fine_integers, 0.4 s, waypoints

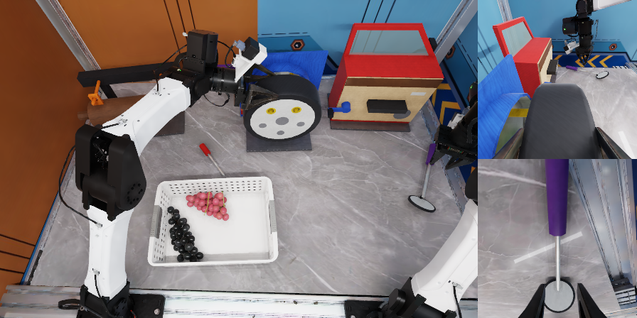R 358 -487 74, -16 5 -99, -46 -89 3, 34. L 485 -47 231, 4 -97 -24, -100 -4 -1, 68. Camera -5 -11 720, 50 7 -86, 3 -100 -6
35762,-48734,7399,-30352,7393,2579,3362,48473,-4724,23136,14157,-13666,11163,6817

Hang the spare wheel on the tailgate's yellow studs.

35843,-48773,7390,-30401,7388,2556,3236,49666,-4486,22736,14159,-13587,11038,2719
